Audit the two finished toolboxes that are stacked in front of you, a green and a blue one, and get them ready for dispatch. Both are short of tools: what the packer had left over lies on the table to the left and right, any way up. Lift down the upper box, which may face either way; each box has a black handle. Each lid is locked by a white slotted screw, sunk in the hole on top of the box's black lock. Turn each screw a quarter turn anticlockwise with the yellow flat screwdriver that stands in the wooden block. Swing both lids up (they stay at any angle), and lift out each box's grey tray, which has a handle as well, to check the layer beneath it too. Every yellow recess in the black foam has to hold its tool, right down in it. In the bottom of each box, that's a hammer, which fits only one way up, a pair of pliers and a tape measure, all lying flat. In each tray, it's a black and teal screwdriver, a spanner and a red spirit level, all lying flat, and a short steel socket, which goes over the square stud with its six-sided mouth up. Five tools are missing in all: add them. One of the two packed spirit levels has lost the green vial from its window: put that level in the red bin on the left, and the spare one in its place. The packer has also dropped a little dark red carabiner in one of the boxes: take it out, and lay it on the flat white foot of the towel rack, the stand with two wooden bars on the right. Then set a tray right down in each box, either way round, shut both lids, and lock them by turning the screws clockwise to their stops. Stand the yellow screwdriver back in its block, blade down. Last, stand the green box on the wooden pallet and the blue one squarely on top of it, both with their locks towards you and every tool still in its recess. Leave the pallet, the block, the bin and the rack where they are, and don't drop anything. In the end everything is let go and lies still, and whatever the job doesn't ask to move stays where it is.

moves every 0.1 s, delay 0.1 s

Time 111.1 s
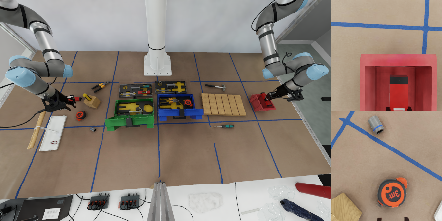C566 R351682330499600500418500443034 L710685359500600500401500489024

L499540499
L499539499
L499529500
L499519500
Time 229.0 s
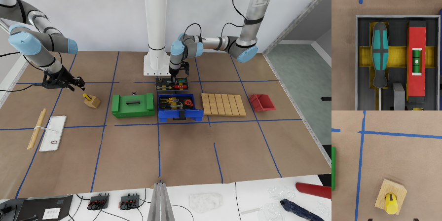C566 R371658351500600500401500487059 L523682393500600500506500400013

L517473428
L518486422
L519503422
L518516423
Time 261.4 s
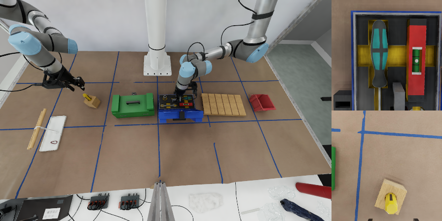C566 R371658351500600500401500487059 L532688355497600496506496400013

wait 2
L500500501500500500521
L500500501500500500521
L500500501500500500521
L500499500500500500521
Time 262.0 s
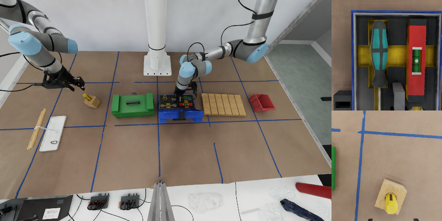C566 R371658351500600500401500487059 L532688355497600496506496400016

L500499500500500500517
hold
hold
hold
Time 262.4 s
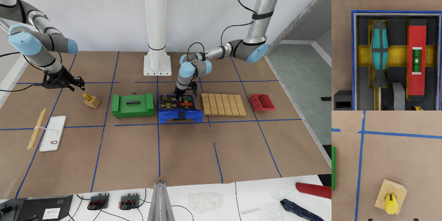C566 R371658351500600500401500487059 L532688356497600496506496400034

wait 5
L500487499
L500474499
L500464494500507500500
L500458490500513499500
L500457478500528499500
L501457468500541498500
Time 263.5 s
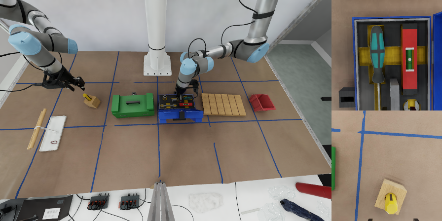C566 R371658351500600500401500487059 L532681354497600496501496400034

L501457460500551497500
L502457454500558497500
L503458451501562497500
L503458450501564497500
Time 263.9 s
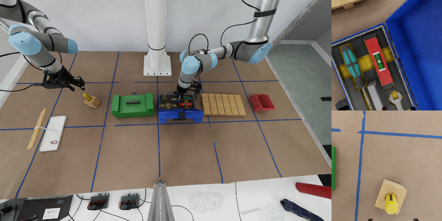C566 R371658351500600500401500487059 L532670346498600497462497407034

L503458449501565497500
L503458449501566497500
L503459450501564498500
L503460452501562498500
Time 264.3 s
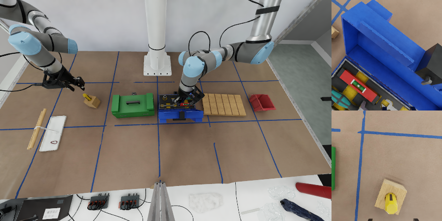C566 R371658351500600500401500487059 L533660334499600499420499440034

L502466459501552498500
L502472466501543499500
L501481476500529499500
L501489485500518500500
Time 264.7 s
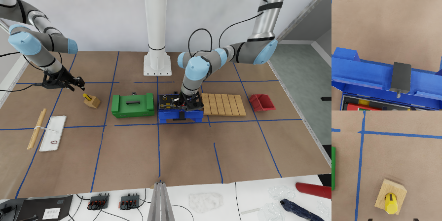C566 R371658351500600500401500487059 L534652323500600500402500482034

L500494492500510500500
L500497496500505500500
L500499498
hold
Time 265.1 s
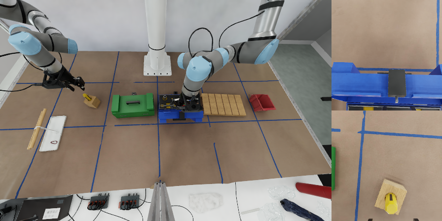C566 R371658351500600500401500487059 L534650321500600500400500494034

hold
hold
hold
hold
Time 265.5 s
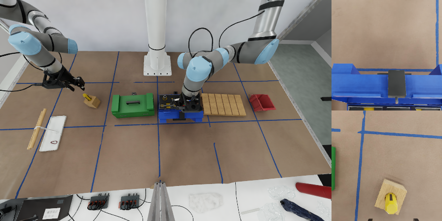C566 R371658351500600500401500487059 L534650321500600500400500495034

L500507492500499500518
L500515485500499500518
L500525475500500500518
L500533468500500500518
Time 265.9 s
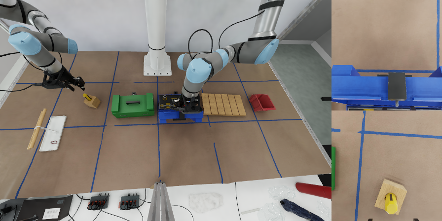C566 R371658351500600500401500487059 L534651319501600500400501494038

L501536472500500500510
L501536477
L501534485
L500532492
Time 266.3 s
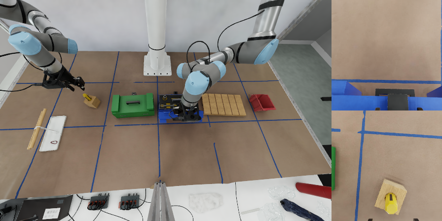C566 R371658351500600500401500487059 L535659312501600500400501494051

L499525497
L499517499
L500511501
L500507501
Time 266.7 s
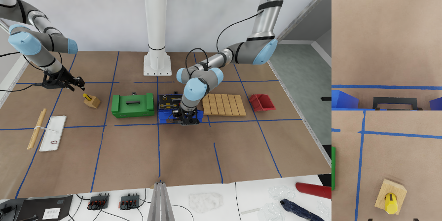C566 R371658351500600500401500487059 L534665310500600500400500494051

L500504502
L500503502
hold
hold
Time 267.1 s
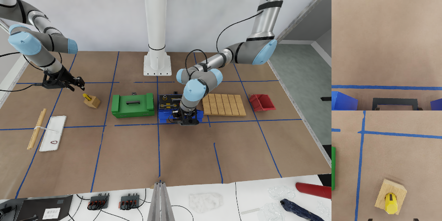C566 R371658351500600500401500487059 L534666311501600500400501494051

hold
hold
hold
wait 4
L500499499500500500460
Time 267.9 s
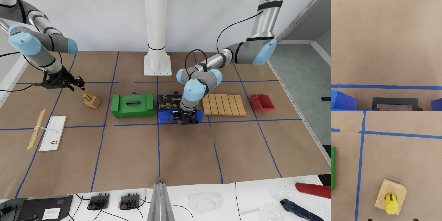C566 R371658351500600500401500487059 L534666311501600500400501494051

L500499499500500500460
L500499499500500500460
hold
L500499499500500500460
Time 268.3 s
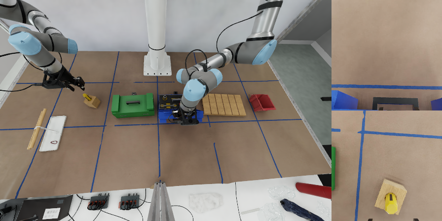C566 R371658351500600500401500487059 L535666311501600500400501494037

L500500499500500500469
L500500499500500500469
L500500499500500500469
hold
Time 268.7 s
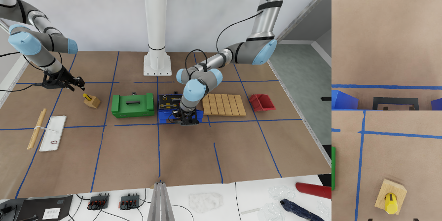C566 R371658351500600500401500487059 L534666311501600500400501494031

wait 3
L500493510
L499485520
L499479532
L498477541
L498478548
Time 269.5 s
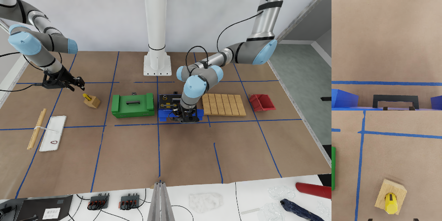C566 R371658351500600500401500487059 L534663314501600500400501494031

L498480552
L498484555
L497487556
L497491557
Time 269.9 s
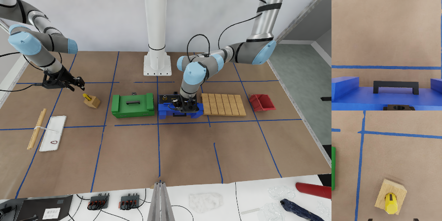C566 R371658351500600500401500487059 L534658325501600500400501494031

L497495558
L497500559
L498504559
L498509558
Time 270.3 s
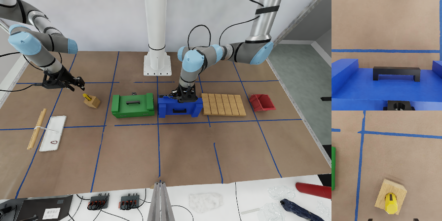C566 R371658351500600500401500487059 L533656339501600500400501494031

L498512558
L498517557
L498521556
L497525553
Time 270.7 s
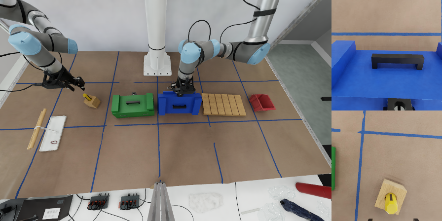C566 R371658351500600500401500487059 L532658352501600500400501494031

L497528551
L497533548
L497536546
L498540543
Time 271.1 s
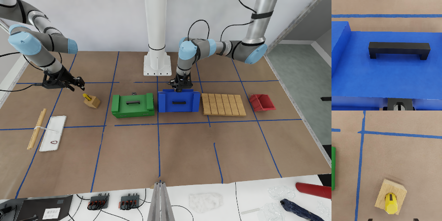C566 R371658351500600500401500487059 L531665363501600500400501494031

L498542540
L498545536
L499548533
L499548528
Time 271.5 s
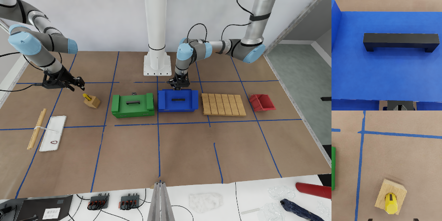C566 R371658351500600500401500487059 L531674373501600500400501494031

L499547524
L500536517
L500524512
L500515508
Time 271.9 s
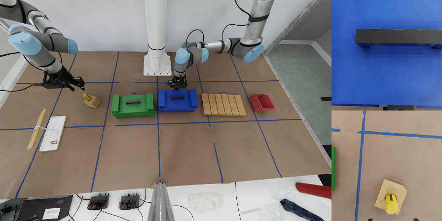C566 R371658351500600500401500487059 L530684378501600500400500494031

L501508506
L501505505
L501503504
L501503504
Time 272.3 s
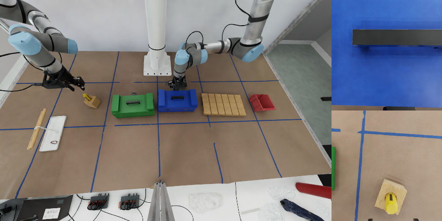C566 R371658351500600500401500487059 L530687378500600500400500494031

L501503504
L501503504500500500527
L501502503500500500527
L501502503500500500527
L501502503501500500527
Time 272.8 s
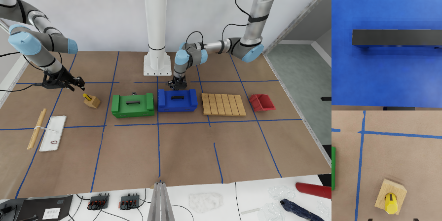C566 R371658351500600500401500487059 L530687379500600499400500494032

L501502503501500500525
L501501503501500500511
L501501502
hold
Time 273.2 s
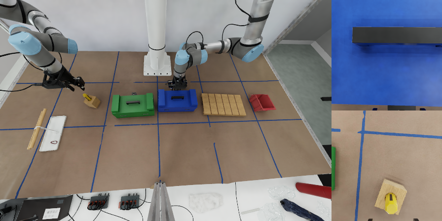C566 R371658351500600500401500487059 L530687379500600500400500494058

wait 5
L500504499
L500507498
L500511497
L500514497
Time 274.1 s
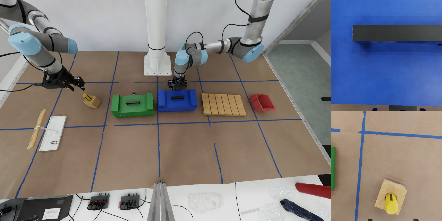C566 R371658351500600500401500487059 L531688379500600501400500494058

L499513498
L499510498
L500508499
L500506499
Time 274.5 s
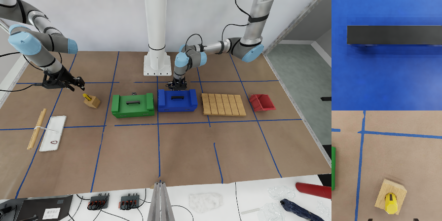C566 R371658351500600500401500487059 L531691379500600501400500494058

L500504499
L500504500
L500503500
L500503500
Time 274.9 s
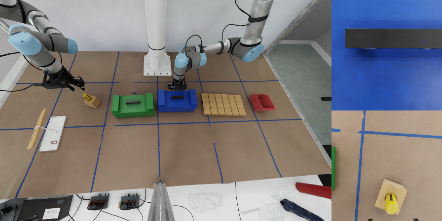C566 R371658351500600500401500487059 L531692379500600500400500494058

L500503500
L500504500
L500504500
L500504500
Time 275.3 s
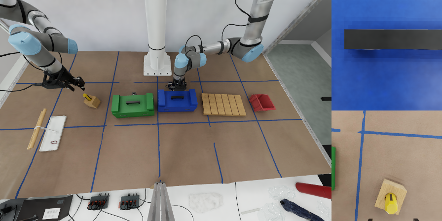C566 R371658351500600500401500487059 L530692379500600500400500494058

L500503500
L501504500
L500500500
hold
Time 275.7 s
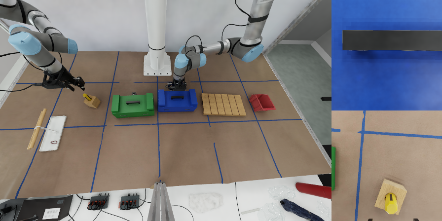C566 R371658351500600500401500487059 L530693379500600500400500494058

L501499500
hold
R501515500500499501490 L500491500
R501531499499500501490 L500483500
R501545499499500501490 L500470500
R501553500 L499460499
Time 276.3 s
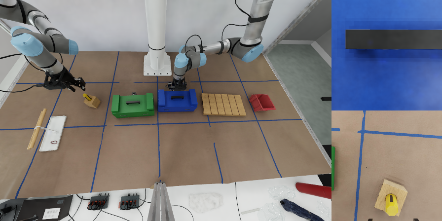C566 R371661351500600500401500487056 L531691379501600501400501494058

R500552500500500501495 L499453499
R500549501 L500448499
R500536501 L512453497
R499524501 L524459494
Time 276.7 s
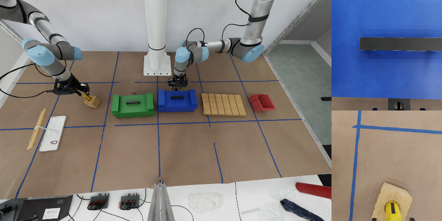C566 R371673351499600500401499487048 L531681379501600501400501494058

R499514500 L549467489
R499508500 L571473484
R499504500 L589477480
R500502500 L600479478
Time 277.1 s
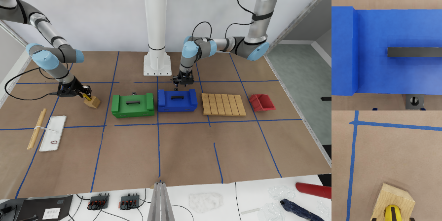C566 R371677351499600500401499487048 L541673377501600501400501494058

L605479477
L608480477
L608480477
L606481477
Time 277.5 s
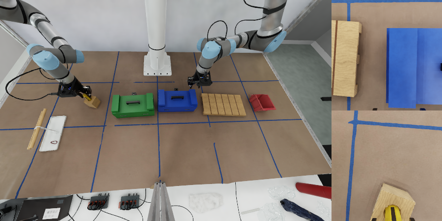C566 R371678351499600500401499487048 L565668371501600501400501494058

L591483480
L577486484
L553490489
L533493493
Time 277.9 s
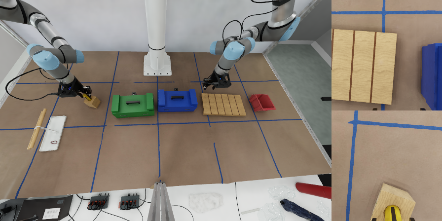C566 R371678351499600500401499487048 L588664367501600501400501494058

L518496496
L509498498
L504499499
L502500499
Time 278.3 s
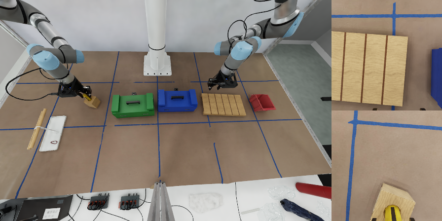C566 R371678351499600500401499487048 L594663365500600501400500494058

hold
hold
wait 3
R500500500500500500460
R500500500500500500460
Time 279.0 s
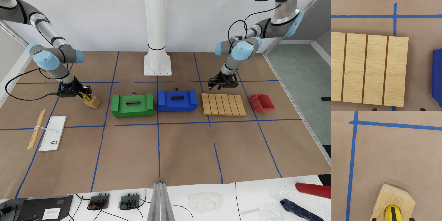C566 R371678351499600500401499487048 L595663365500600500400500494058

R500500500500500500460
hold
R500500500500500500461
R500500500500500500475
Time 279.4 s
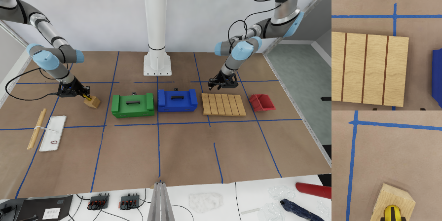C566 R371678351499600500401499487025 L595663365500600500400500494058

R500500500500500500476
R500500500500500500476
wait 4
R500494500
R500488500
R500479500
R499472500
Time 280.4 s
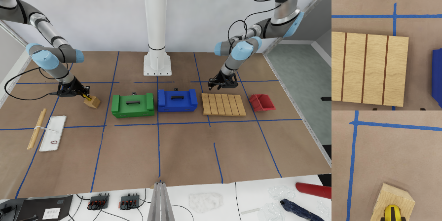C566 R371676351499600500401499487025 L595663365500600500400500494058

R500464500
R500459500
R500454500
R500451500
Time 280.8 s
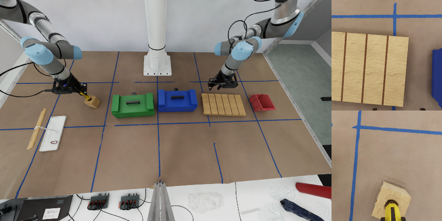C566 R371669351499600500401499487025 L595663365500600500400500494058

R506447502
R513444503
R532443505500501499490
R549443508500502499490
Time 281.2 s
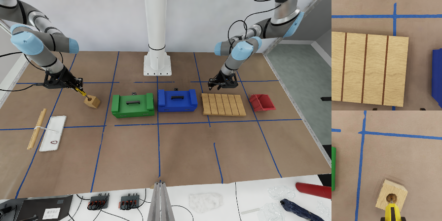C566 R372656351499600500401499487025 L595663365500600500400500494058

R569454511
R584464513500503500490
R595477515
R601486516500503500490
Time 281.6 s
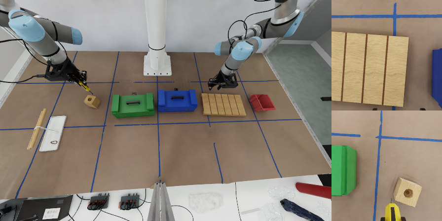C566 R387644353500600500401500488025 L595663365500600500400500494058

R605493517
R606496517500503500490
R607500517500503500490
R607504517500503500490
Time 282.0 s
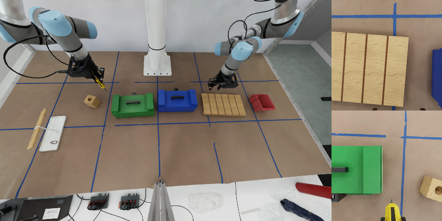C566 R412642357500600500400500490025 L595663365500600500400500494058

R603513517500503500490
R598521516500503500490
R581526514
R564530511
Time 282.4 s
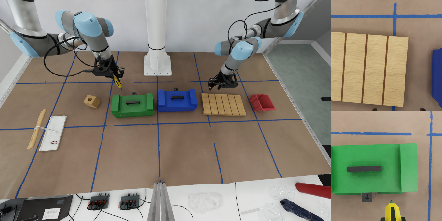C566 R437644361500600500400500493025 L595663365500600500400500494058

R543527507
R526525505
R514518503
R507512502
